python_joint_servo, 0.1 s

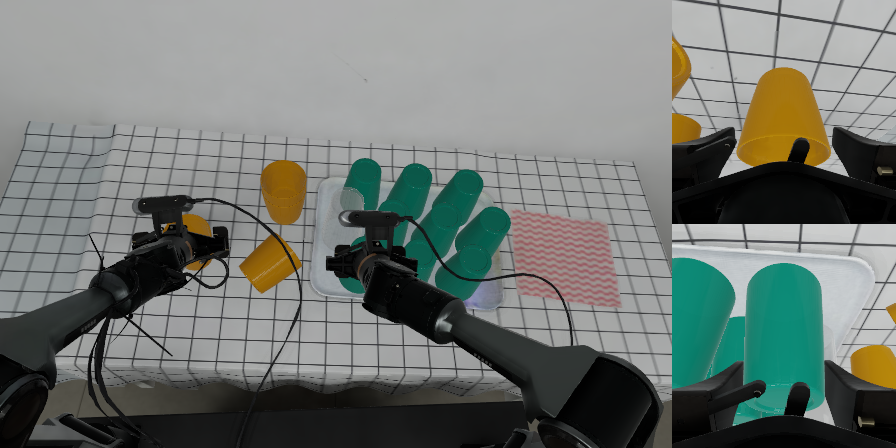R joints 47 93 -56 -43 37 73, 323 -85 108, 57 3 -82, -5 100 0, 64. L joints -27 89 -40 56 21 -83, 343 232 76, 57 9 -82, -16 99 0, 99. Camera 5 10 838, 45 -5 -89, 4 -100 8
right.servo_j([0.827, 1.625, -0.978, -0.747, 0.643, 1.272])
right.gripper.move(0.064)
left.servo_j([-0.465, 1.557, -0.700, 0.973, 0.361, -1.445])
left.gripper.move(0.099)

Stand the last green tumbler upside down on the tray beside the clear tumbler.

right.servo_j([0.817, 1.638, -0.958, -0.788, 0.607, 1.314])
right.gripper.move(0.084)
left.servo_j([-0.456, 1.596, -0.673, 1.070, 0.318, -1.520])
left.gripper.move(0.100)
